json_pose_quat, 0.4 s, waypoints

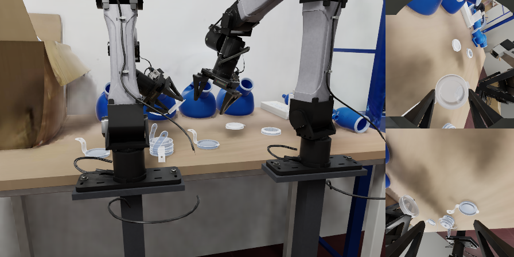R 284 -29 113, 14 34 -93, -65 -68 -35, 90. L 356 71 100, 9 -81 -58, -47 -55 69, 62. Camera -577 173 276, 95 -17 -26, -17 -98 0
{"right": {"position": [0.284, -0.029, 0.113], "rotation": [0.188, -0.917, 0.353, -0.005], "gripper": 0.090}, "left": {"position": [0.356, 0.071, 0.100], "rotation": [0.432, 0.868, -0.194, 0.150], "gripper": 0.062}}

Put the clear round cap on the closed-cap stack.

{"right": {"position": [0.299, -0.024, 0.143], "rotation": [0.312, -0.840, 0.426, 0.125]}, "left": {"position": [0.343, 0.058, 0.144], "rotation": [0.558, 0.812, -0.041, 0.168], "gripper": 0.050}}
